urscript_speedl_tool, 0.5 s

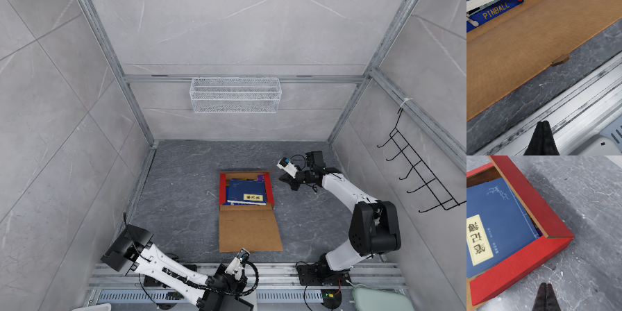R 234 760 488, -62 69 37, 52 1 85, 0. L 24 788 130, 37 70 61, 83 5 -56, 0. Camera 889, 1 77 64, 100 -1 0

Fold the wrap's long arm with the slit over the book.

speedl(in_tool([0.081, 0.011, -0.024, 0.03, -0.02, -0.02]), a=5) # right
rq_move(255) # right
speedl(in_tool([-0.001, 0.000, 0.000, 0.00, 0.00, 0.00]), a=5) # left
rq_move(255) # left
